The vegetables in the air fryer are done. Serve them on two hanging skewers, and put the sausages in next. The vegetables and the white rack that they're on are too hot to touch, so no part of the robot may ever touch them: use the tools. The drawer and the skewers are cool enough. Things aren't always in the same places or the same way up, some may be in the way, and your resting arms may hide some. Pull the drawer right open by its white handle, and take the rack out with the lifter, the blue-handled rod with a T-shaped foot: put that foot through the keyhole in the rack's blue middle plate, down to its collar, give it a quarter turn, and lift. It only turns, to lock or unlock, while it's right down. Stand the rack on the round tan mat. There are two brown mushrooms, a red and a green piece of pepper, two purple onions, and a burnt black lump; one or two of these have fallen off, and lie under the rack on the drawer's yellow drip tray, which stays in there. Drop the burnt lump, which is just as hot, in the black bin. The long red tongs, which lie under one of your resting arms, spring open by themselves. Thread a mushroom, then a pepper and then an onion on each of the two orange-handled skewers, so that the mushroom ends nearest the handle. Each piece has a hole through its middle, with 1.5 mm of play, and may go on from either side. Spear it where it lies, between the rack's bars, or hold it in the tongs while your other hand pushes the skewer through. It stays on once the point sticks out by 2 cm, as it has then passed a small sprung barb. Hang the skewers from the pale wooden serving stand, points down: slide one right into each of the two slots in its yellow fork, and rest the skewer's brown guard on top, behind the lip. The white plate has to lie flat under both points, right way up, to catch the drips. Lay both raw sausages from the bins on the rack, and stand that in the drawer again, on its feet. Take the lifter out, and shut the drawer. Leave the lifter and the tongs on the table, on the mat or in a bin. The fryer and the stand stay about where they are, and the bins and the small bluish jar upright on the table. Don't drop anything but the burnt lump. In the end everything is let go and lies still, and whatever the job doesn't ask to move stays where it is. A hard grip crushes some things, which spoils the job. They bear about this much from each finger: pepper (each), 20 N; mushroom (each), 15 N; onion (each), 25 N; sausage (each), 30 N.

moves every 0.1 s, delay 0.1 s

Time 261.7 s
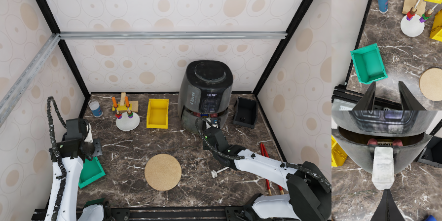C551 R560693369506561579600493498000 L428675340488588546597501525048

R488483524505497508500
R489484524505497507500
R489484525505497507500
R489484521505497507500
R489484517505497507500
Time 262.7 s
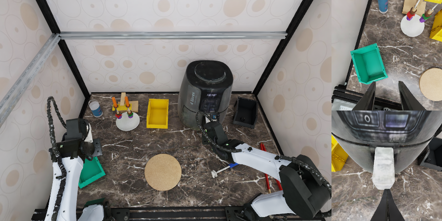C551 R559693375503561579600496499000 L428675340488588546597501525048

R493488508505499504500
R496491506504500503500
R496491506504500503500
R496491506504500503500
R496491506504500503500
R496491506504500503500
R496491506504499503500
R496491506504500503500
R496491506504500503500
R496491506504500503500
R496491506504500503500
R499491495503501502514
R502492483502502502512
R504491470501503501525
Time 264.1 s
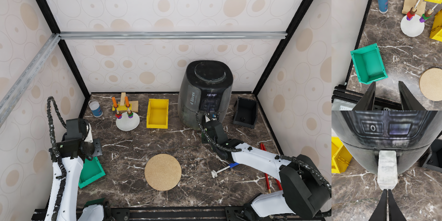C551 R558691375501559581600498500012 L428675340488588546597501525048

R510494457499504499516
R510504452497502497521
R513513453495501496513
R515519465493502494507
R516522476492503493500
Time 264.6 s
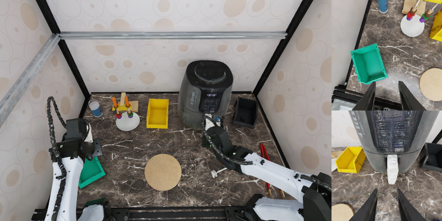C551 R555681365494552585600506504040 L428675340488588546597501525048

R516523483492504492500
R515524485492504492500
R514522485493504493500
R513522485493503493500
R512520487494502494500
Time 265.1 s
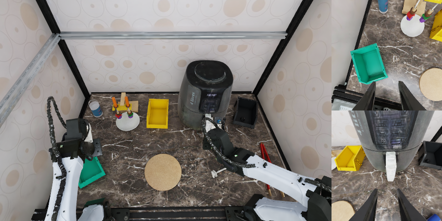C551 R556683363497554584600504501040 L428675340488588546597501525048

R510515490495502495500
R506506494498501497500
R503501497
hold
hold
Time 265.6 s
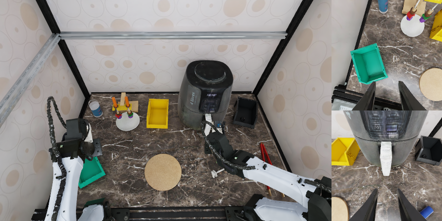C551 R559687360501558582600500500040 L428675340488588546597501525048

hold
hold
hold
hold
hold
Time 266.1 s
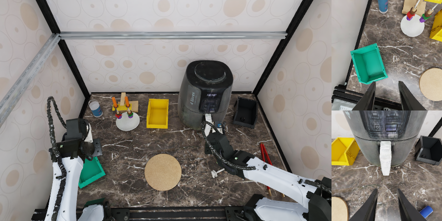C551 R559687360501558582600499499040 L428675340488588546597501525048

hold
hold
hold
hold
hold
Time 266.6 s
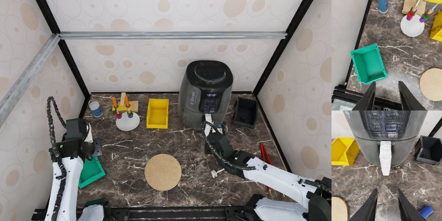C551 R559687360501558582600499499040 L428675340488588546597501525048

hold
hold
hold
hold
hold
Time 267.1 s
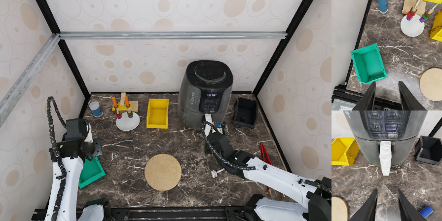C551 R559687360501558582600499499040 L428675340488588546597501525048

done
